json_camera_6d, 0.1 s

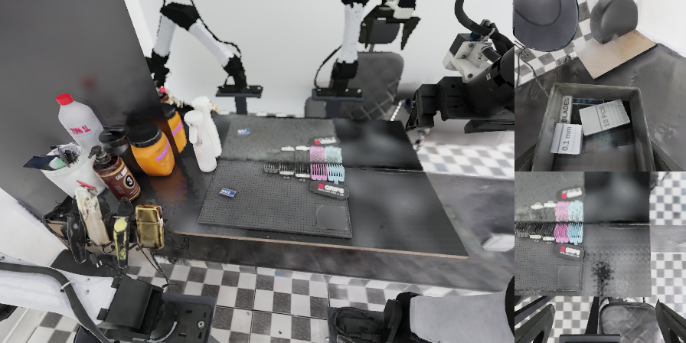R 316 -78 398, 9 25 96, 99 5 -11, 92. L -647 307 610, -23 25 94, -84 -54 -6, 82. Camera 559, -5 -68 -73
{"right": {"position": [0.316, -0.078, 0.398], "rotation": [0.078, -0.966, 0.247, 0.993, 0.052, -0.110], "gripper": 0.092}, "left": {"position": [-0.647, 0.307, 0.610], "rotation": [-0.492, 0.804, -0.333, -0.840, -0.539, -0.062], "gripper": 0.082}}

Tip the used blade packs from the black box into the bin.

{"right": {"position": [0.316, -0.078, 0.398], "rotation": [0.078, -0.966, 0.246, 0.993, 0.052, -0.110], "gripper": 0.092}, "left": {"position": [-0.645, 0.315, 0.644], "rotation": [-0.440, 0.897, -0.034, -0.884, -0.440, -0.161], "gripper": 0.068}}
